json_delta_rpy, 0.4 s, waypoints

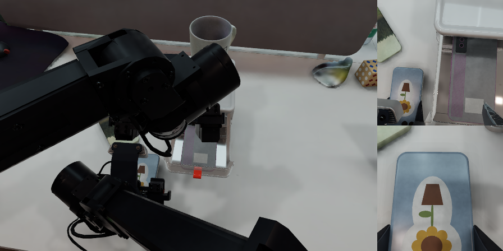R 305 100 34, 63 0 -78, 4 -100 4, 74. L 350 23 211, 50 9 -86, 13 -99 -2, 87. Camera 74 -48 601, 58 8 -81, 14 -99 0

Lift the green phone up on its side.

{"right": {"position": {"x": -71.0, "y": -15.9, "z": 126.3}, "rotation": {"roll": 0.4, "pitch": -6.9, "yaw": 13.0}, "grip": 0.62}, "left": {"position": {"x": 48.4, "y": 87.2, "z": -30.5}, "rotation": {"roll": -0.5, "pitch": 2.3, "yaw": 11.8}, "grip": 1.00}}
